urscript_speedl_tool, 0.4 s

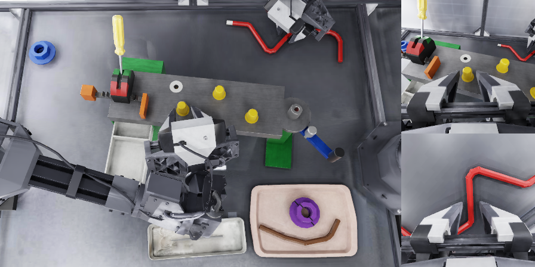R 206 774 484, -16 98 -13, -73 -2 68, 28. L -34 598 217, -18 41 89, 98 3 19, 28. Camera 794, -1 96 29, 100 1 0

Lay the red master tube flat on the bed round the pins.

speedl(in_tool([0.000, -0.001, 0.000, 0.00, 0.00, 0.00]), a=5) # right
rq_move(132) # right
speedl(in_tool([0.000, 0.000, 0.002, 0.00, 0.00, 0.00]), a=5) # left
rq_move(128) # left
